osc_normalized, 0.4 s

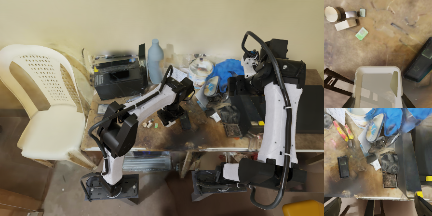R 269 -282 309, 47 -2 -88, -3 -100 1, 92. L 258 -23 106, 2 4 -100, 54 -84 -2, 50. Camera -127 27 845, 53 -2 -85, -5 -100 0

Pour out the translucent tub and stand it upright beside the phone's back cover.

[0.000, 0.000, 0.000, 0.000, 0.000, 0.000, -1.00, -0.038, -0.060, -0.039, 0.202, -0.370, -0.195, 0.02]
